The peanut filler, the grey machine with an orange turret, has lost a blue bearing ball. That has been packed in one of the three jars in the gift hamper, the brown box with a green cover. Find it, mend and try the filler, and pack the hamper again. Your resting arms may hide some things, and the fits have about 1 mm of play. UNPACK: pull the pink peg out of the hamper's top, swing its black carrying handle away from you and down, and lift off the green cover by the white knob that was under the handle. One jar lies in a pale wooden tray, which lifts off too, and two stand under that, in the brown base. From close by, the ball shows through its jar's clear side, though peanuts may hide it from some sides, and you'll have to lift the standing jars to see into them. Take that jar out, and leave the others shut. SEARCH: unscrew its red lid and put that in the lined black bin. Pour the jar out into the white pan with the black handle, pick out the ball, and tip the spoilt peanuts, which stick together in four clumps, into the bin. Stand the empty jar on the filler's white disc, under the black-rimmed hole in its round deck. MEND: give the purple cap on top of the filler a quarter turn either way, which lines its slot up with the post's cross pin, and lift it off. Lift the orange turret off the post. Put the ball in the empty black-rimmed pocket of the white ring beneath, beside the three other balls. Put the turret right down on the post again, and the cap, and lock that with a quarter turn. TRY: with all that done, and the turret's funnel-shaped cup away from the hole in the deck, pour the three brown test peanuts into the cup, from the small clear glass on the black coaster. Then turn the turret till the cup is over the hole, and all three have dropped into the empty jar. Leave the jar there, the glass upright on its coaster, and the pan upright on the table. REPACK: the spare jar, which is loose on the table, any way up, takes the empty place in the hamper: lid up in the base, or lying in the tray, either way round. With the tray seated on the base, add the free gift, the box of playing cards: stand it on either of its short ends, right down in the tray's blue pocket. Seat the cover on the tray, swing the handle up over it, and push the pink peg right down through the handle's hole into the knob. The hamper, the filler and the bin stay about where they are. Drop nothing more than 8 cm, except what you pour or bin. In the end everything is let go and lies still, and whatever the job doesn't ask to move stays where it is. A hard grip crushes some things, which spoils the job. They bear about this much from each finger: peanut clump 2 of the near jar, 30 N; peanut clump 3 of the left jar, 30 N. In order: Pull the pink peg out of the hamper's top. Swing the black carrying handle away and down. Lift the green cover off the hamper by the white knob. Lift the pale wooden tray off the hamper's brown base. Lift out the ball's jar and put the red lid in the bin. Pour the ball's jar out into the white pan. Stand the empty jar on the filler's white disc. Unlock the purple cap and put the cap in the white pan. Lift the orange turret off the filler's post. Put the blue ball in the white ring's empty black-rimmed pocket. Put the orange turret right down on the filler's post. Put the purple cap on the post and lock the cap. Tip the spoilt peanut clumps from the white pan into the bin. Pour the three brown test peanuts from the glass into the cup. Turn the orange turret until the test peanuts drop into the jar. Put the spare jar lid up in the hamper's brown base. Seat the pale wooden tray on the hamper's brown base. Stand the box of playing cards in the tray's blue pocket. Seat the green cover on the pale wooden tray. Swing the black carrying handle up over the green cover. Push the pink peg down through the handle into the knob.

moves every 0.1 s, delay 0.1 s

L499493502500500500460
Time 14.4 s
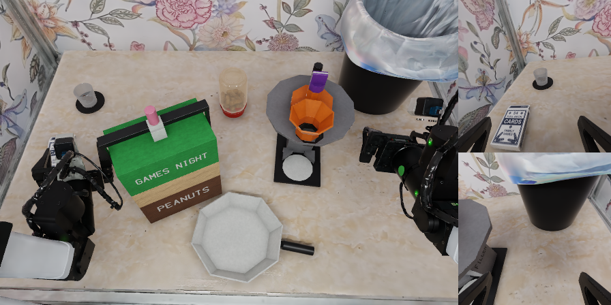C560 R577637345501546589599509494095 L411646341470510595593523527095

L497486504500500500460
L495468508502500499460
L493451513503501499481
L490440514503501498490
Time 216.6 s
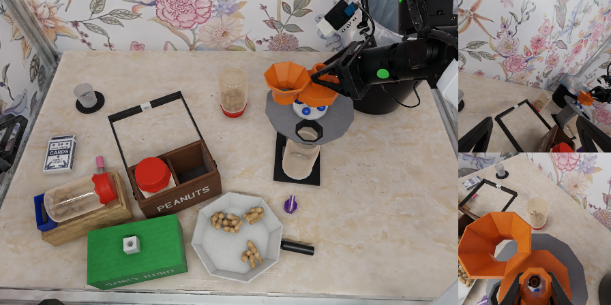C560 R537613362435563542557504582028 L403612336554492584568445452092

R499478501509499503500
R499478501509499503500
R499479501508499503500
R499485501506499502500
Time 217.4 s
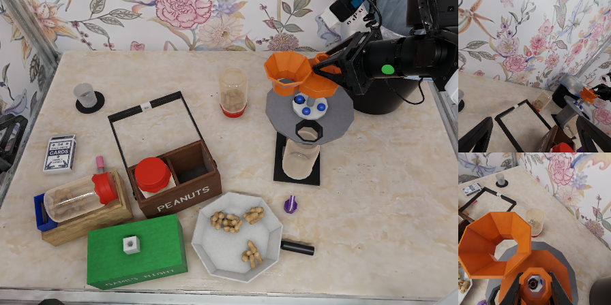C560 R536606362433558547556497583028 L403612336554492584568445452092

R499504500
R500504500
R500504501
R500504501
R500504501
R500504501
R500504501
R500505500
R500505500
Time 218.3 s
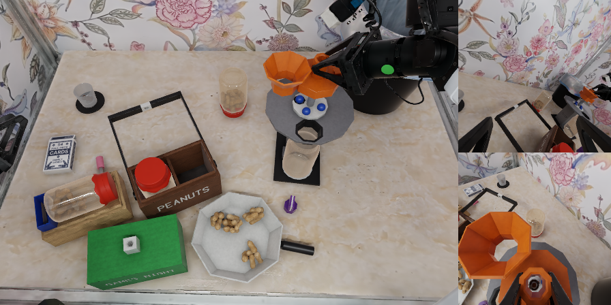C560 R536607362433558547556498583028 L403612336554492584568445452092

R501506499
R501507499
R500507498
R500504499
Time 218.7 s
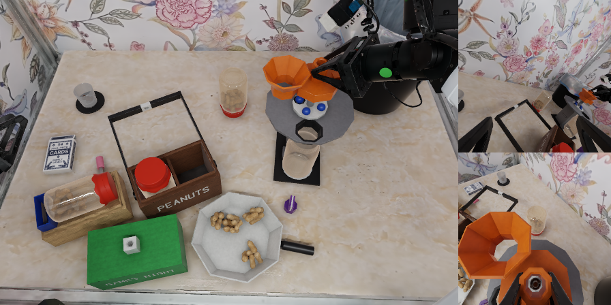C560 R536609361433559545556500583028 L403612336554492584568445452092

R500502499
R500500500504500499500
R500500499503500499500
R501499499504500499500
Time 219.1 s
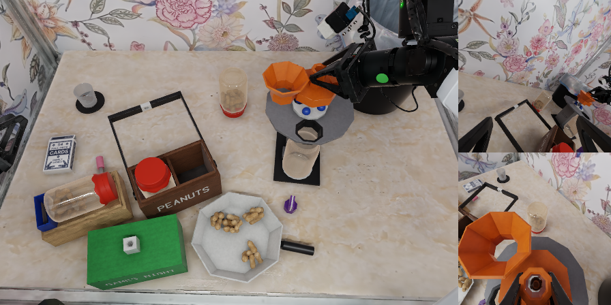C560 R536613361433560544556501583028 L403612336554492584568445452092

R502502500504501499500
R502506500504500499500
R501509499504500499500
R501508499505500500500
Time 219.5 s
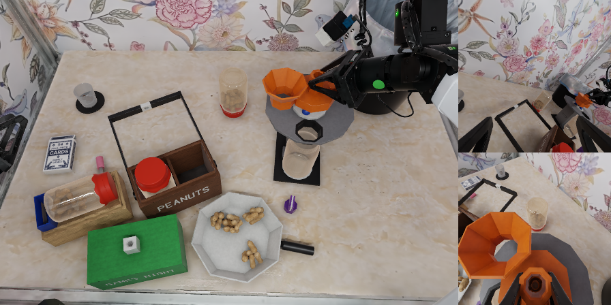C560 R536618361433560544556502583028 L403612336554492584568445452092

R501504499505500500500
R501505500505500499500
R501503500504500499500
R501504500504501499500
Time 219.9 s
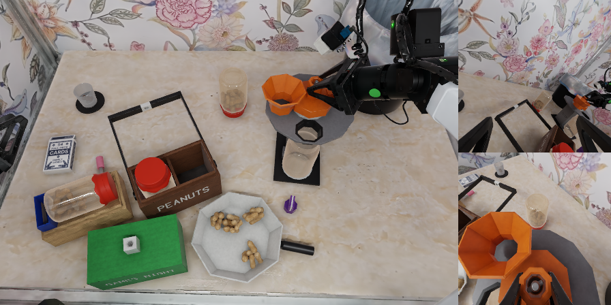C560 R537621361433559544556501583028 L403612336554492584568445452092

R501503500504501499500
R500501500504500499500
R501499500504500499500
R501501500504501499500
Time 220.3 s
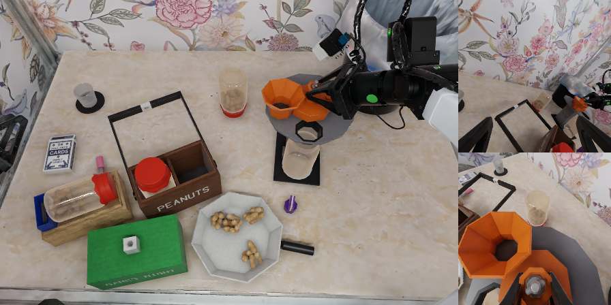C560 R537624361433559545556501583028 L403612336554492584568445452092

R501503500503501499500
R501502500
R501502499
R501502499
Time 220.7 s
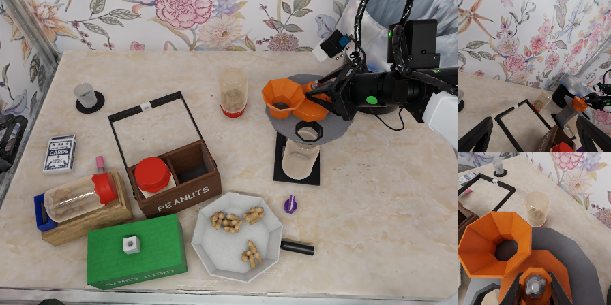C560 R537624361432558546556499583028 L403612336554492584568445452092

R501502499
R501502499
R501502500
R501502499
R501502499
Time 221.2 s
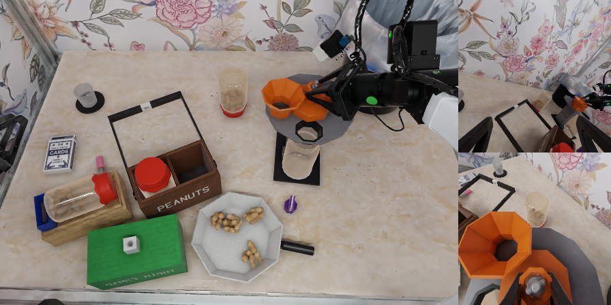C560 R537624361432557546556499583028 L403612336554492584568445452092

R501502500
R501502500
R501502500
R501502499
R501502499
